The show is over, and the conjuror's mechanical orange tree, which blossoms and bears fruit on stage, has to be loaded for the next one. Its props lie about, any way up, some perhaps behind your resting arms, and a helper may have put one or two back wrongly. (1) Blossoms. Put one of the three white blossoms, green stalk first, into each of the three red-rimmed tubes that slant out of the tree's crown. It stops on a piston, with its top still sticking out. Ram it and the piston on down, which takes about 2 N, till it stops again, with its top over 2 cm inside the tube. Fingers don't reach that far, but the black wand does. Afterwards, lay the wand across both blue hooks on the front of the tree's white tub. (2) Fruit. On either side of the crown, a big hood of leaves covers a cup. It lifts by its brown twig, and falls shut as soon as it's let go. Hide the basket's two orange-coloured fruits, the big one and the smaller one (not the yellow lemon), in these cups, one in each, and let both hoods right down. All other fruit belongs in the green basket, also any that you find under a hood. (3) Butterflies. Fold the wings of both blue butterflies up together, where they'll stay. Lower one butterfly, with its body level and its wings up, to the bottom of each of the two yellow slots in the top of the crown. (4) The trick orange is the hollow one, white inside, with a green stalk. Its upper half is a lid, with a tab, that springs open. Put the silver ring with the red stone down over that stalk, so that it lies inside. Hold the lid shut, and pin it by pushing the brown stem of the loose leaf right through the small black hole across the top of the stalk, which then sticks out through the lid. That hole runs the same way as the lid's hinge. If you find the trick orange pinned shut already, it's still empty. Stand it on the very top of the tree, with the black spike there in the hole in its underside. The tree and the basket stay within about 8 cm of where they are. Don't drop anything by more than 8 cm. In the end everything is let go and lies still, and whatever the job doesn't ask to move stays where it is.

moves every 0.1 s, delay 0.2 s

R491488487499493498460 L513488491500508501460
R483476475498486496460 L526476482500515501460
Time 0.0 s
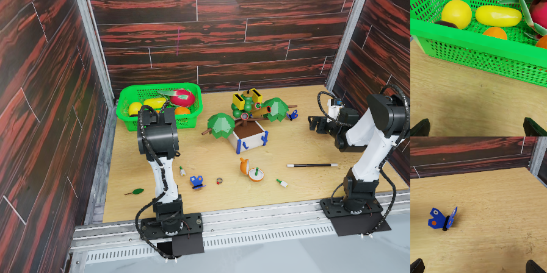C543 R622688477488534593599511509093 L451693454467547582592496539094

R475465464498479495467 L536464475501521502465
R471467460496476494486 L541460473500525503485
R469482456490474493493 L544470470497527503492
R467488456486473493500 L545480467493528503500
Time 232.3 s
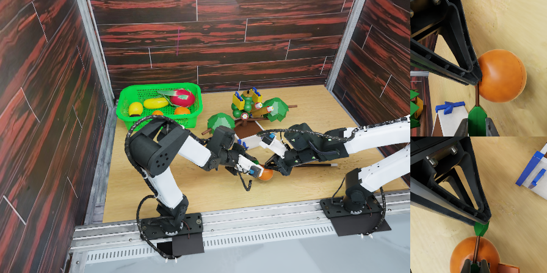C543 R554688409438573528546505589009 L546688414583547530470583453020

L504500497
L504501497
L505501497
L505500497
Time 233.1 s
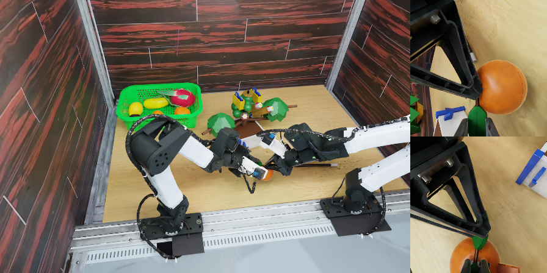C543 R555688409439574528546504589009 L548689413582548530469583453020

R498497501 L503499498
R498497501 L503498498
R498497501 L503499497
R498497501 L503499498
R498498500 L503498498
R498497500 L503498498
R498497500 L502498498
R498497501 L503498498
R498497501 L503498497
R498497501 L503498498
R498497500 L503498498
R498497500 L503498498
R498497500 L503498498
R498497500 L504498497
R498498500 L505498496
R498498500 L505498496
R498497500 L504498496
R497497501 L504498496499502498490
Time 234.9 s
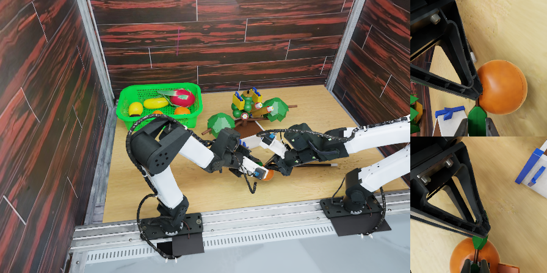C543 R555688409439574528546504589009 L549689413582548531470582452020

R497497501 L504497496499503498490
R497497500 L504497496500503498490
R497497500 L504497496500503498490
R497497500 L504497496500503498490
R497497501 L504497496500503498490
R497496500 L504497496500503498490
R497497500 L504497496500503498490
R497497500 L504497496500503498490
R497496500 L504497496500503498490
R497496500 L504497496500503498490
R497496500 L504497496500503498490
R497497501 L504497496500503498490
R497496501 L502499498500501499490
R497496500 L499500500500500500490
R497497500 L499500500500500500514
R497497500 L499500500500500500512
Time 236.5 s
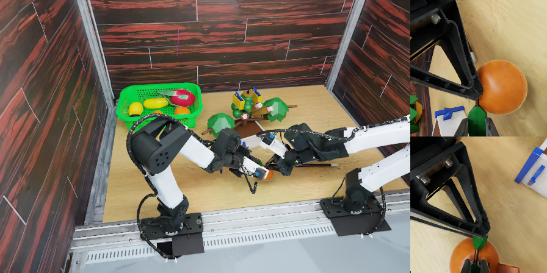C543 R555688409440574528546504588009 L549689413582548531470582452020

R497497499 L500499500500500500508
R498498499 L501496501
R498499498 L502492503503500497500
R498500497 L503490504504500496500
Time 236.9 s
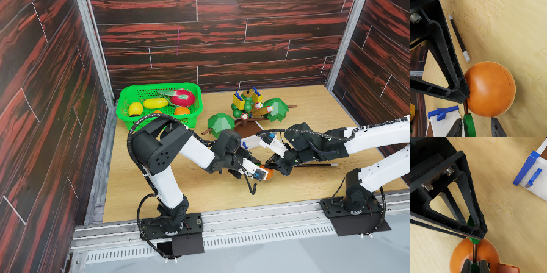C543 R555688410439573530547503588009 L548692412580552530467580449031

R498500497 L503490505504500496500
R498500497 L503490505504500496500
R498500497 L494485506504500496500
R498500496 L485481507504500496500
R498500496 L477477507504500497500
